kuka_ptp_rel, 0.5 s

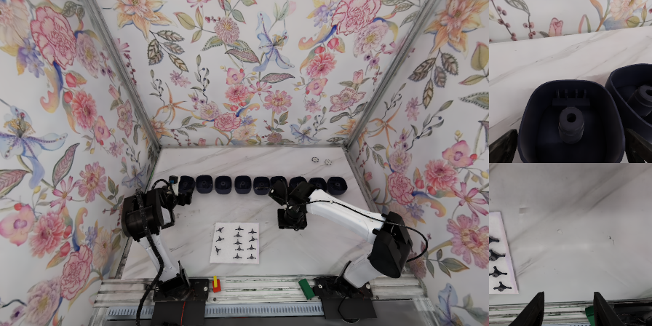R joints 46 92 73 -71 2 48, 196 -106 123, 2 -2 -100, -5 -100 2, 47. L joints 21 115 35 54 33 14, 432 370 48, 90 -24 -36, -26 -97 1, 96. Camera -126 75 910, 64 -1 -77, -2 -100 0

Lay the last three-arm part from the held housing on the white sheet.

R: PTP_REL {A1 0.11, A2 -0.02, A3 -0.10, A4 0.02, A5 -0.02, A6 0.13}
R: GRIP(46.8)
L: PTP_REL {A1 8.32, A2 -24.35, A3 -7.08, A4 -19.52, A5 7.90, A6 5.06}
L: GRIP(96.6)
